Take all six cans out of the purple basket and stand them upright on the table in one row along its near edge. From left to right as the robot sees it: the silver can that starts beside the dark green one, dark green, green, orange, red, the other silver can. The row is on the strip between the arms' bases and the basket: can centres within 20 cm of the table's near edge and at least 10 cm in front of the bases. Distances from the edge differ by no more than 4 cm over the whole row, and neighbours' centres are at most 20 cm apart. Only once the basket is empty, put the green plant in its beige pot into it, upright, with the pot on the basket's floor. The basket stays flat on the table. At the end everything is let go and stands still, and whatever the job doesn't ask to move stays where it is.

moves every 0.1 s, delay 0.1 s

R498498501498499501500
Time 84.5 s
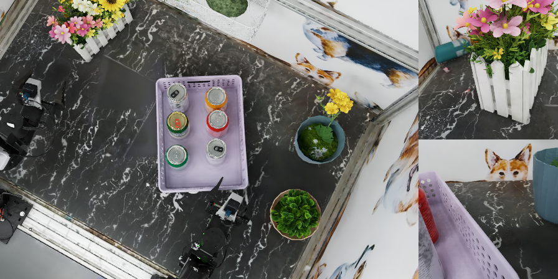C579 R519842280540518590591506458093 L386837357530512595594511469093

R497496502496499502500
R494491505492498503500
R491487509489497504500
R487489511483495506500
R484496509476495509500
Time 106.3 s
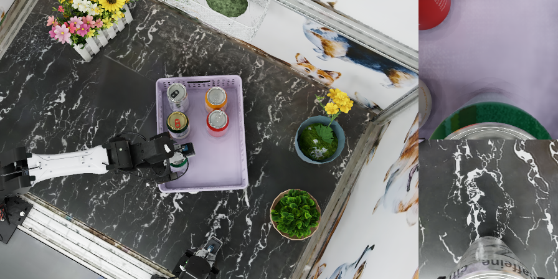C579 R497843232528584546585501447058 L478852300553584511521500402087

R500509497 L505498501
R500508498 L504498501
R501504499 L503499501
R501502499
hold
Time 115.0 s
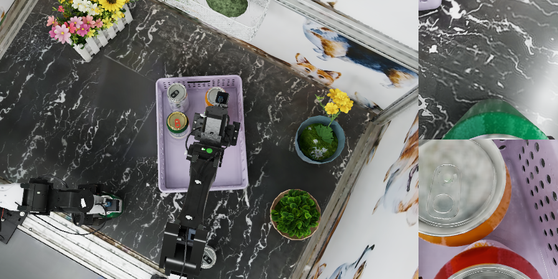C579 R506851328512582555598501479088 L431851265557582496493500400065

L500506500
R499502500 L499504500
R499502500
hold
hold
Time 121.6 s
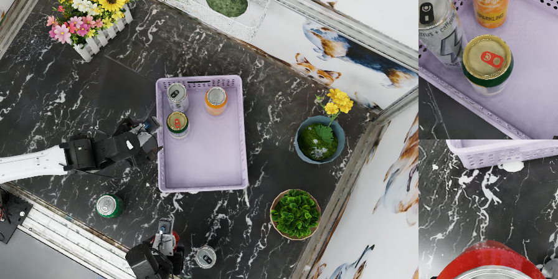C579 R471835243506582556599501488066 L462829312555573541559501419078

R500499502
R499498502
R499498502
R498499502
R498499502
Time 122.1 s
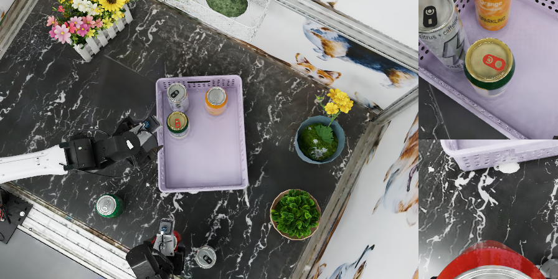C579 R472835243507582557599500487066 L462828312556572541559501419078

R499499501
hold
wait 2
R499505500 L504505502500499500500
R499511500 L508509505500498500500
R499522500 L516518510500495500500
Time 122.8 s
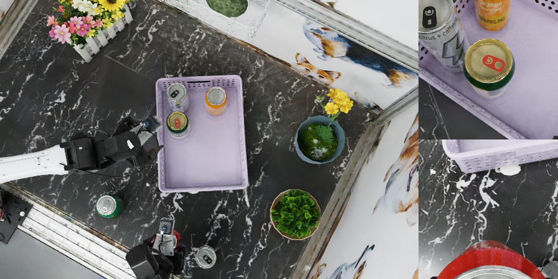C579 R472836244507582558599501487066 L463829313555572541559501420078

R500529500 L522524515500492499500
R499528500 L526527519500491499500
R498523502 L525527521501491498500
R498516504 L522522520501492498500
R498511504 L516514516501494498500
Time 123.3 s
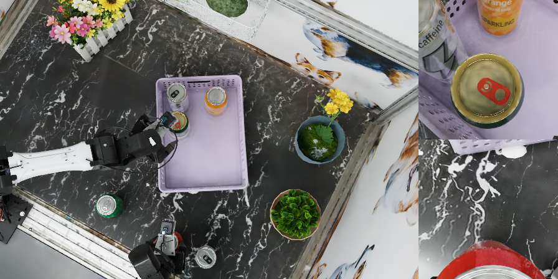C579 R472848243507583556599500488066 L472842319550574546566502425078

R499508503 L514510514501496497500
R499506503 L511508512501498498500
R499506502 L510509510
R500506501 L508509509
R500505501 L507508507
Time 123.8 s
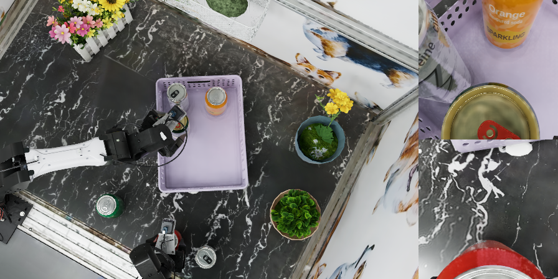C579 R472851243507582557599501488066 L477846323549573548569501428078

R500503500 L505506504
R500502501 L505505504
R500503500 L505506504
R500504500 L506507504
R500504500 L506507504
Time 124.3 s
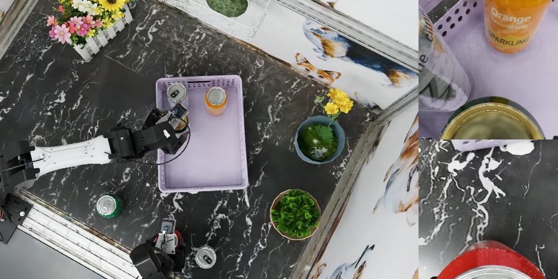C579 R471852244506582557599501488066 L478848325549572549570501428078

R500502500 L504506502
L503503501
L502502500
L501502499
R501502499 L501502499
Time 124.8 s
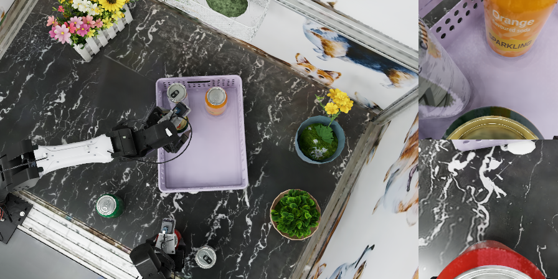C579 R471852244506581558599501488066 L479849326549572549570500429078

R501501499 L501503499
R501501499 L500503499
R501502499 L500503499
R501501499 L500503499
L500503499
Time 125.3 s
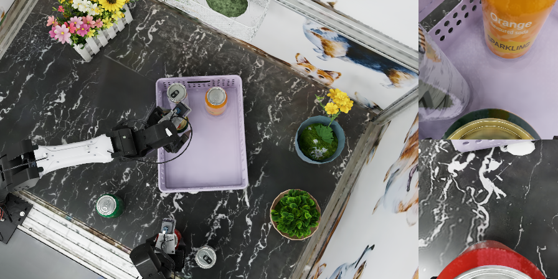C579 R471852244506581558599501487066 L479849326550572549569501428078

R501501499 L499503499
L499502500
hold
R500501499
R500501499499500500514 L499501500500500500460
R500501499499500500513 L499501499500500500460
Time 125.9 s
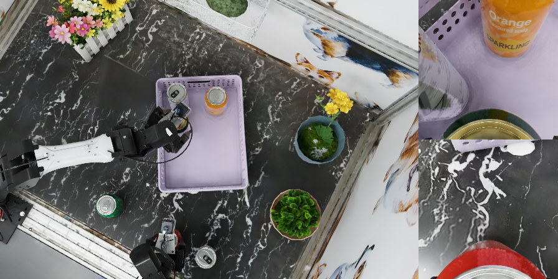C579 R471852244506581558599501487066 L479849326550572549569501428066

R500501499499500500512 L499501499500500500460
R501502497 L500501498500500500460
R501503497 L500501498500500500460
R501503497
R501497497 L499494498
R501492497 L499487498
R501479498 L499473498
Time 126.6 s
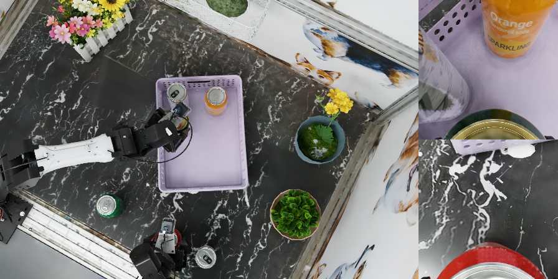C579 R471852244507581558599501487078 L480849326550572548569501428066

R500468500 L499458498
R502458508499501500500 L500436497
R505455513498502499500 L504415499501500496490
R504471509 L506424501502500494490
R504481513498499499500 L502432499502500494490
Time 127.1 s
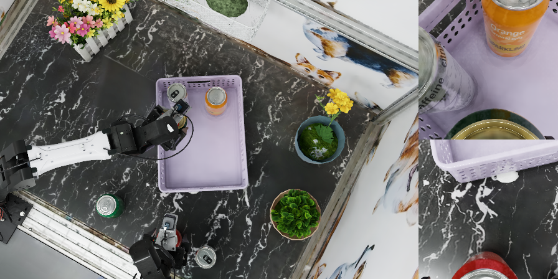C579 R474835249511579560598501481078 L480834326549574547568501427066

R505488516498499500500 L495446496
R507484524499500501500 L492443494
R501485521 L496448497502500496490
R499487527503497502500 L489449492503502495490
R501489531504497502500 L479455486502504496490
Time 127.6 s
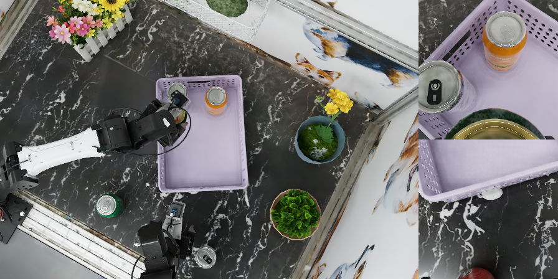C579 R478833255514581556597499477078 L479823325548575546568501427066

R505488538505498501500 L472448481502506496490
R505489542506498501500 L466442476503507492490
R504489543507497501500 L465439473505509488490
R505488544507497502500 L465445470505510486490
R502487533507496502500 L482450480505507485490
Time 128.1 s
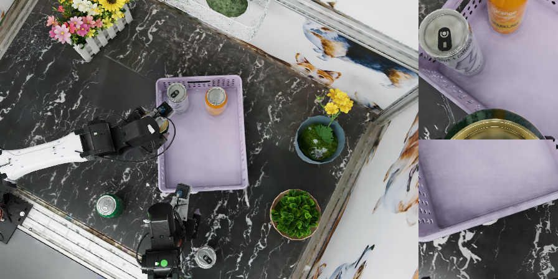C579 R483833267517582555596498474078 L462823316544581539561505421066

R502487534508496502500 L488458483505507485490
R502488535507495501500 L488466483505507485490
R505489542507496501500 L478473479504509486490
R502490534506496501500 L485466483504507486490
R502489534506496501500 L488460484505508484490
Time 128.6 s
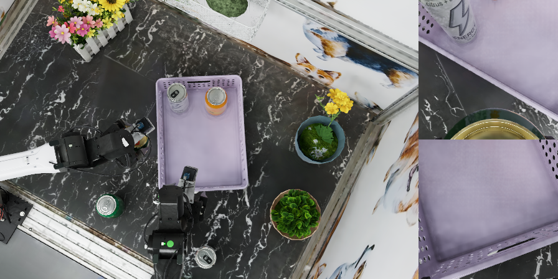C579 R486833279517580558597499474078 L450827307547582534554504416066

R503488536507496501500 L489461483505508483490
R507489542507496501500 L481469478504510485490
R504491533506496501500 L487469483504508486490
R503491533506496501500 L489470483504508486490
R504489536506495501500 L488471482504509485490
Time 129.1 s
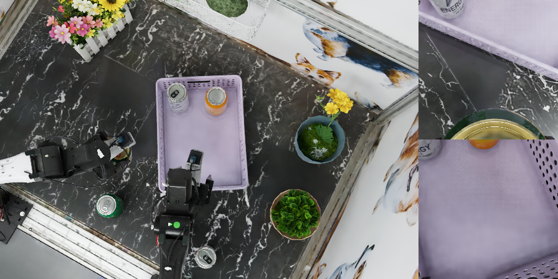C579 R490833288517578560597499474078 L441828301552580529546503411066

R507490542506496501500 L481476477503510486490
R504491533505496501500 L488472483503508486490
R503492533506495500500 L490472483503509486490
R504491535506495500500 L489475482503510486490
R507491542506495500500 L481481477502511487490
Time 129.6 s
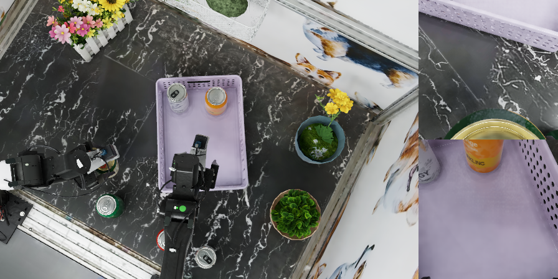C579 R494832300517577562597499476078 L430831293557579523536502407066

R505492533505496501500 L488477482502509488490
R504493532505495501500 L489477482502510488490
R504492533505495501500 L488480481502511488490
R506492538505495500500 L482485478502512489490
R504494533505495500500 L486483481502510489490
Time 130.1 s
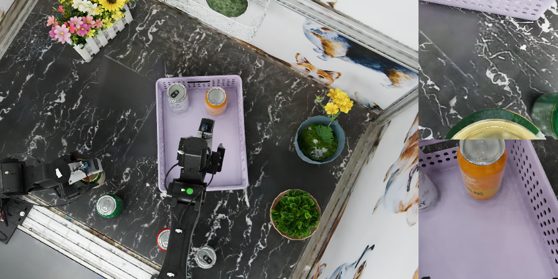C579 R498831311516575564597499477078 L419835285560578516525501403066

R502495527504495501500 L491480485501509489490
R501495524504496501500 L494481487501508490490
R501494523504496501500 L494482488501507491490
R500495521504496501500 L495482489501507491490
R500496518503496501500 L497482491501506491490
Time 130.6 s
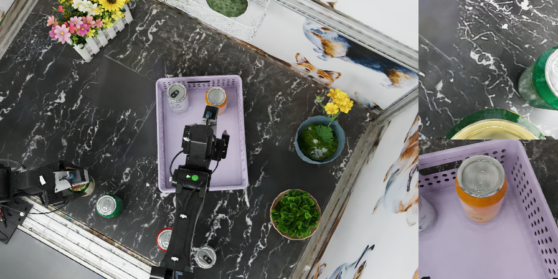C579 R500831318516574566598499478078 L413836280563577510516500401066

R499495515503496501500 L500481493501505491490
R499496515503497501500 L502481493501504491490
R498496514503497501500 L502481493501504491490
R499497516503497501500 L501481493501504491490
R499497515503496501500 L501480493500504491490
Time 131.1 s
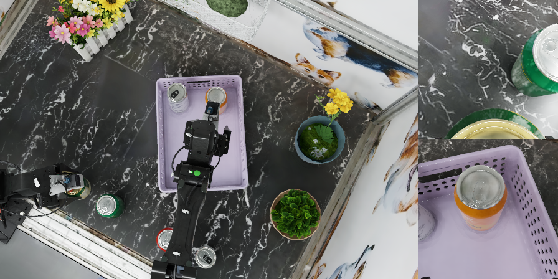C579 R501831321515573566598499479078 L410838278563577508512500401066

R498497513503496501500 L503479495500504491490
R498496511503497501500 L505479496500503491490
R497496510503497501500 L506479497501502492490
R497496510503497501500 L507479498501502492490
R496496510503497501500 L507478498501501491490
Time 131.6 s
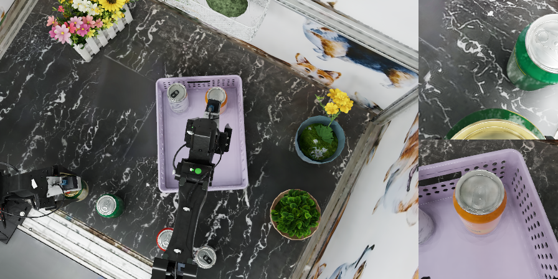C579 R501831322515573567598499479078 L409838277563577506510500400066

R497496509503497501500 L507478499501501491490
R497497508502497501500 L507479499501501492490
R498498505 L507482500500501493490
R499499503 L508486500500500495490
L507488500500500495490
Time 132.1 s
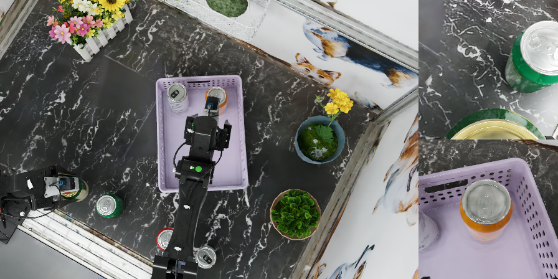C579 R501830324513571569598500482078 L409835277567574506509500400066

L506491500500500496490
L504495500
L502497500
hold
hold
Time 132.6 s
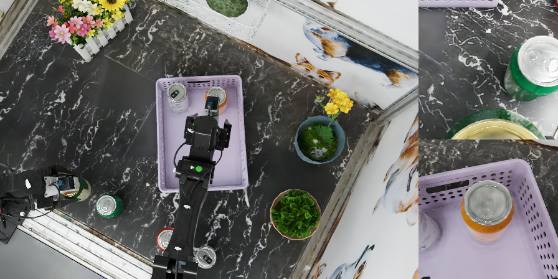C579 R501830324512571569598500482078 L411833277569572506509500400066

hold
hold
R501505504500501500511 L500505500
R502509508500501500511 L500511500
R504518518500501500506 L499523500
R505524524 L498536500
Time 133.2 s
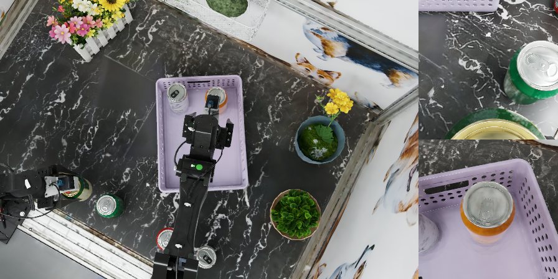C579 R501833327512572568598500482088 L412833277571570506509500400066

R506527530 L496542500500500503490
R505526530 L496537500
R505521528 L499528500
R503513522 L500521500
R503509519 L499520500
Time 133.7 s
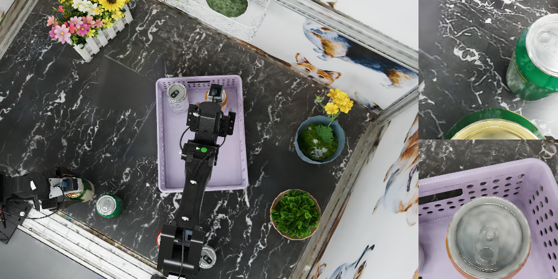C579 R503845337512573567598500482088 L411843277570571506509500400066

R502507516 L498520499
R502508514 L497521499500500503490
R501509511 L496521499500500504490
R501509509 L495520500500500504490
R500506507 L495519500500500504490
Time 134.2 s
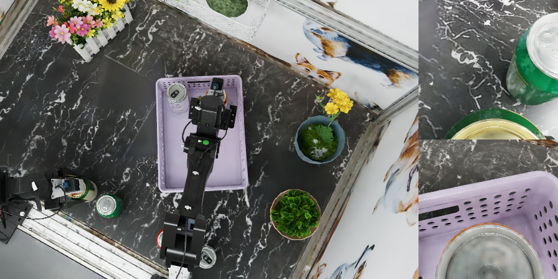C579 R504849342512572568598501482088 L412845277572570506508500400066

R500505506 L494518500500500504490
R500505506 L494519500499500504490
R500506508 L494519500499500504490
R500507507 L493519500500500504490
R500505504 L493518500500500504490
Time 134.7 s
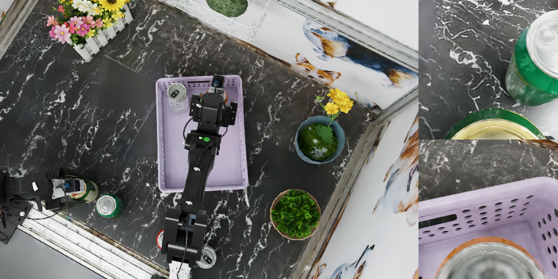C579 R504850345512572569598501482088 L412846277572569505508500400066

R499503502 L494517500500499504490
L494516501500499504490
L494515501500499504490
L494514501500499505490
R499502500 L495509501500499503490
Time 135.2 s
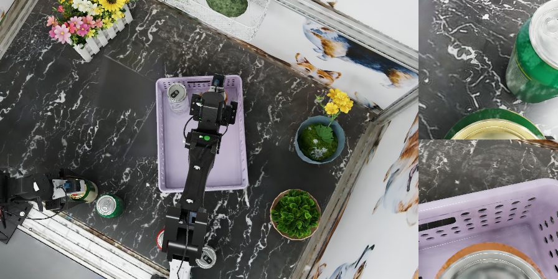C579 R505851345512572569598501482088 L411849277570571505508500400066

L497505501
L498503501
L498502500
R500502499 L498502500
R500502499 L498502500
